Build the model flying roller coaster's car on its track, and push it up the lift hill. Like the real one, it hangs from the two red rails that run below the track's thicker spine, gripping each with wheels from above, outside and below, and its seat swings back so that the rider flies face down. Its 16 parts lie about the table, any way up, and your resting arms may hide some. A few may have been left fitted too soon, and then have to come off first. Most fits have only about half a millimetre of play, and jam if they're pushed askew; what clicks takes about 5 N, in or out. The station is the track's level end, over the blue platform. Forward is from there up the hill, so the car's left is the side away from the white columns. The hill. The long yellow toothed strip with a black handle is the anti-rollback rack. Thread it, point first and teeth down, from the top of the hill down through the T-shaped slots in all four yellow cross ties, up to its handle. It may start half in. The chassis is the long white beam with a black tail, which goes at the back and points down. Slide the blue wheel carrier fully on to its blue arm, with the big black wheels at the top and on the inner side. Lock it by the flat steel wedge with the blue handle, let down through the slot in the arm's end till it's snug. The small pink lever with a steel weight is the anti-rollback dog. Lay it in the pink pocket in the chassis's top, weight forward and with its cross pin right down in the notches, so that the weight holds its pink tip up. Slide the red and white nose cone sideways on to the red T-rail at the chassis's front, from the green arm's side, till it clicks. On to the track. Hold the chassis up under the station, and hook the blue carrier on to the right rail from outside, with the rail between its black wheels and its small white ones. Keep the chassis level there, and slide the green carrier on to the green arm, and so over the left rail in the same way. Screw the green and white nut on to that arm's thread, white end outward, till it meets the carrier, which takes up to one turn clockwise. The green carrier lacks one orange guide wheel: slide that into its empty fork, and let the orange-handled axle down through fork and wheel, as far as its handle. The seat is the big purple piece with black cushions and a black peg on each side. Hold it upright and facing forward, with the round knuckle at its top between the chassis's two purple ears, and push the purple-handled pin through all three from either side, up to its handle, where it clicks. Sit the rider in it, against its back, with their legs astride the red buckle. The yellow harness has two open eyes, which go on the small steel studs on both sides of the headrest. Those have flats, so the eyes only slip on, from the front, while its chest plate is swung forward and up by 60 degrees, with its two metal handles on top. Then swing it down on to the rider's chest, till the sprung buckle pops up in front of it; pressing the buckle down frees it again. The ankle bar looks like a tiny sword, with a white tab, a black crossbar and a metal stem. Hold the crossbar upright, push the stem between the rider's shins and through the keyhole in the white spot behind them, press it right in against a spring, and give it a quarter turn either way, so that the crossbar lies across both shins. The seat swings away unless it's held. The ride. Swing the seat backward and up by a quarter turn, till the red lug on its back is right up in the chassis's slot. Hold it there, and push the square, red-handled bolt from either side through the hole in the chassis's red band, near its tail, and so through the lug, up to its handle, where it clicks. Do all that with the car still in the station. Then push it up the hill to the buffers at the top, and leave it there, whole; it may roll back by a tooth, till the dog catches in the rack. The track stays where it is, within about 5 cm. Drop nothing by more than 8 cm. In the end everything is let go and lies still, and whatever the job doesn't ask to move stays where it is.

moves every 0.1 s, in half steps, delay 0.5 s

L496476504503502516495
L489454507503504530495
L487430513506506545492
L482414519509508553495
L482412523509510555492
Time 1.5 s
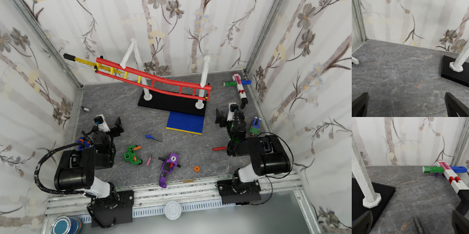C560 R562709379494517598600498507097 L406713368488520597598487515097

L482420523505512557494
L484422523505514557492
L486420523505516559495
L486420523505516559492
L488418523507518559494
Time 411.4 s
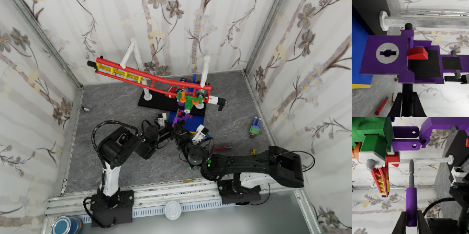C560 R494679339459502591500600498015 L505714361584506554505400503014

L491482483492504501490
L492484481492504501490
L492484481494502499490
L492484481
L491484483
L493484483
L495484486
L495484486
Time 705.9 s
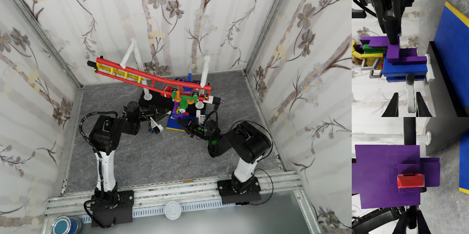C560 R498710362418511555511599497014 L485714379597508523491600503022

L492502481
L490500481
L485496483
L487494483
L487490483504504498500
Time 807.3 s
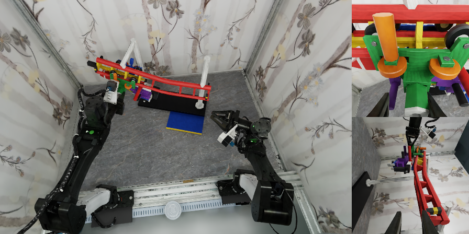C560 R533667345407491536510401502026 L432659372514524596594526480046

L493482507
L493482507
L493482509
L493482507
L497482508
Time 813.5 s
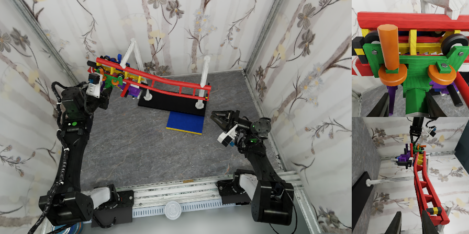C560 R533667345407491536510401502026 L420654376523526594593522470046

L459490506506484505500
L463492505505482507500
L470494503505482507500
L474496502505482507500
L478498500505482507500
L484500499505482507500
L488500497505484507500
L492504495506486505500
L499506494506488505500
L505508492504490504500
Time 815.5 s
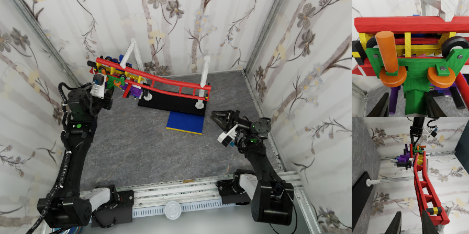C560 R533667345407491536510401502026 L423653375516525596593527477046

L513538493492502497500
L513538493492502497500
L513536493492502497500
L513536493492504497500
L513536493492504497500
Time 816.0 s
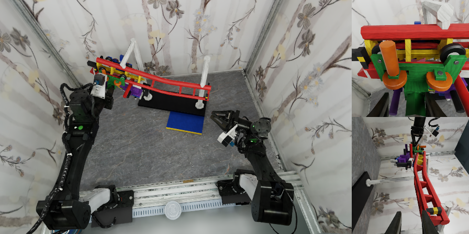C560 R533667345407491536510401502026 L423651374513521597594529481046

L513536493492504497500
L513536491490504497500
L515536491490504497500
L515536491490504497500
L513536491490504497500
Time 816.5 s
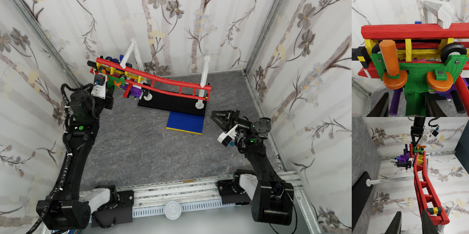C560 R533667345407491536510401502026 L423651375512521597594529482046

L513536491490504497500
L513536491490504497500
L513536491490504497500
L513536491490504497500
L513532493492504497500
L510524495494502497500
L506514499
L504508498
L502506498
L502506498
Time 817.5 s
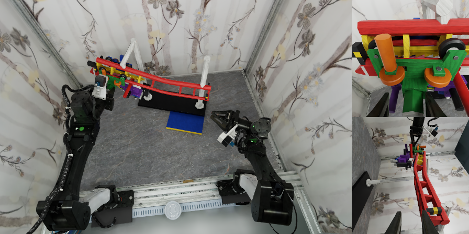C560 R533667345407491536510401502026 L424654374513523597594529481046

L502506498
L502506498
L500506500
hold
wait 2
L500502500497500494495
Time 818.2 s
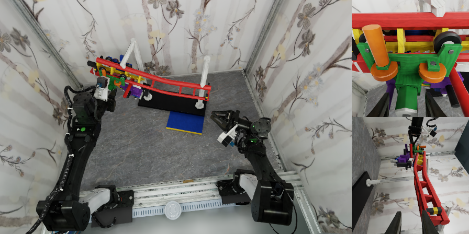C560 R533667345407491536510401502026 L425655374514524596594528480046

L498502500495500488495
L498502500493502483491
L498502502494502481491
L500500502493502485491
L498498502495502492491
L498498502496502496491
L500498502496502498491
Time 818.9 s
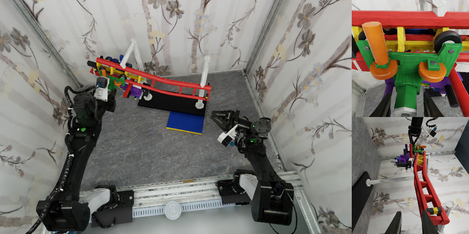C560 R533667345407491536510401502026 L425655373514524596595524480038

L502496502498504498491
L500496502498504498495
L500498502498504498495
L502498502498504498495
L502498502498502498506
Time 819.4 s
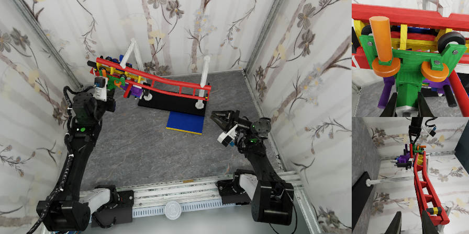C560 R533667345407491536510401502026 L425656373515525596596519480025

hold
hold
hold
hold
hold
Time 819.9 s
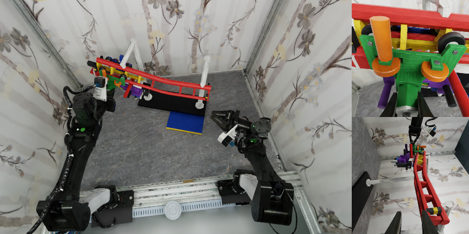C560 R533667345407491536510401502026 L425656373515525596596518480025

hold
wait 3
L500496502
hold
hold
hold
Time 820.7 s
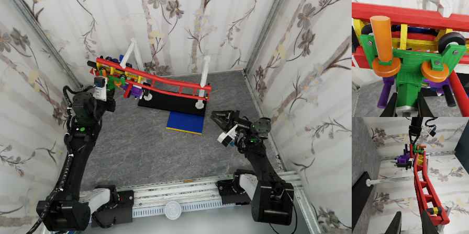C560 R533667345407491536510401502026 L425656373515525595596517480025

hold
hold
hold
hold
hold
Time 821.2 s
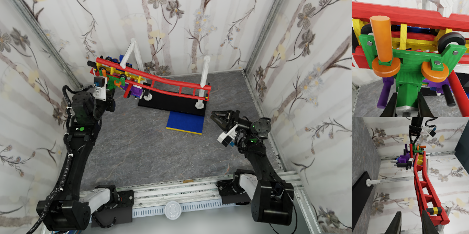C560 R533667345407491536510401502026 L425656373516526595596517479025

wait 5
L500496502503500508500
L500498502505500516500
L498496502508500523500
L496498502510498527500
L496498502510498529500
L498498502511498531500
L498498502513498533500
L498498502513498533500
L498498500515498533500
L498498500515498533500
L498498500515498533500
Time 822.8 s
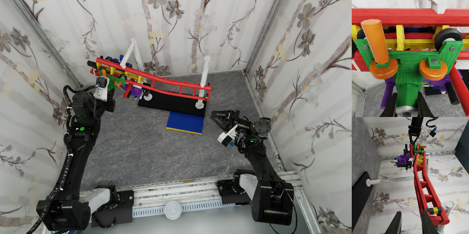C560 R533667345407491536510401502026 L425656373515526596593529478025

L498498500513498533500
L498498500513496535500
L498498500515498535500
L500500500500500500500
L500500500500500500500
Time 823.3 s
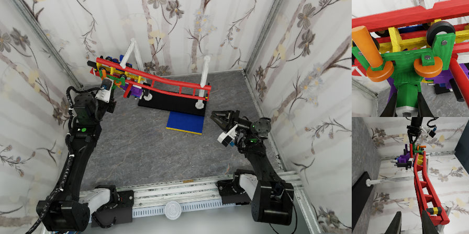C560 R533667345407491536510401502026 L424656373512524596588543479025

hold
hold
hold
L500500496500500500490
L499500494
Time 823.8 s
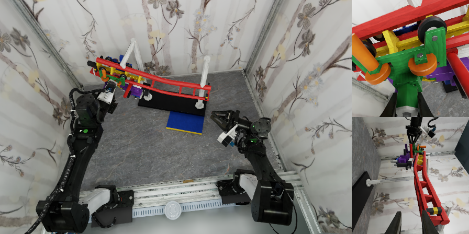C560 R533667345407491536510401502026 L424656374509522597582554480025

L501500494500500500521
L501500494500500500521
L501500494500500500515
L501500494
L501500494
L501500494
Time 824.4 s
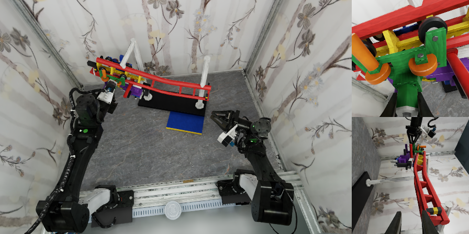C560 R533667345407491536510401502026 L424656374509522597582554480030

L494500473
L488500455
L483504438
L480518432
L484536434487500493500
L485548438481500486500
L487552443478502480500
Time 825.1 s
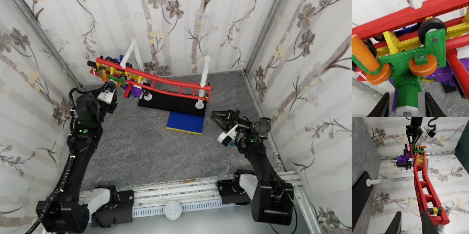C560 R533667345407491536510401502026 L424654373510520597582554481045

L488552449478502478500
L492552457480502478500
L498552472479502484500
L500552476481502486500
L498548480481502486500
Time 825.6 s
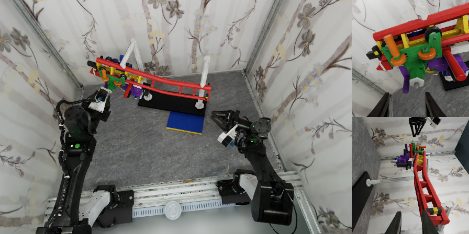C560 R533667345407491536510401502026 L420650359509516598584552484045

L496544476483500486500
L496542476485500487500
L498540476485500487500
L496542478485500489500
L495542484485500489500
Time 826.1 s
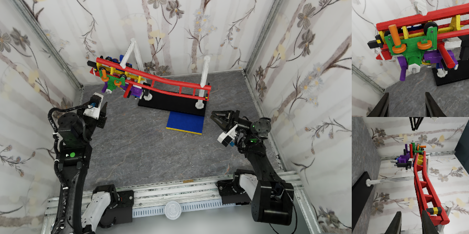C560 R533667345407491536510401502026 L419651353512519597588544481045

L497542488485500493500
L499542494487500493500
L501540494486500495500
L498538496488500495500
L498536496488500495500
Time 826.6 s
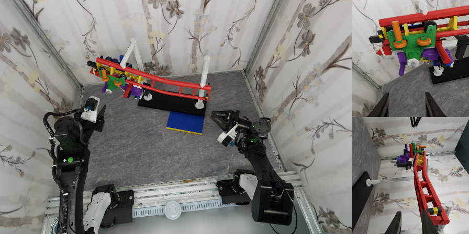C560 R533667345407491536510401502026 L418651349513519597590539480045

L496536496488498495500
L496536496488498497500
L496536496488498497500
L496536496488498497500
L496536496488498497500
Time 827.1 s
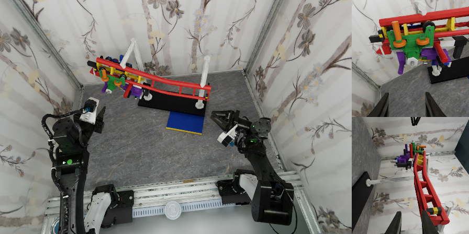C560 R533667345407491536510401502026 L419651348514519597590538480045

L496536496488498497500
L496536496488498497500
L496532498490498497500
L498520498494498497500
L498508498
L498502500
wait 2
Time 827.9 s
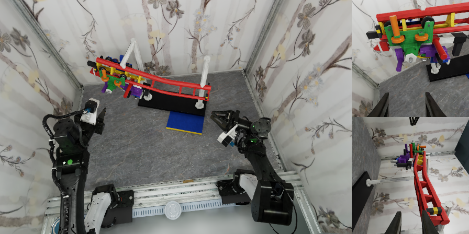C560 R533667345407491536510401502026 L419654348514523596591536478045

hold
hold
hold
hold
hold
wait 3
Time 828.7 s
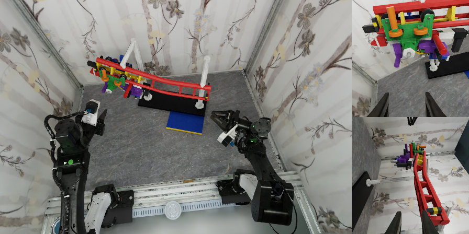C560 R533667345407491536510401502026 L418656348514524596591535478045

hold
hold
hold
hold
hold
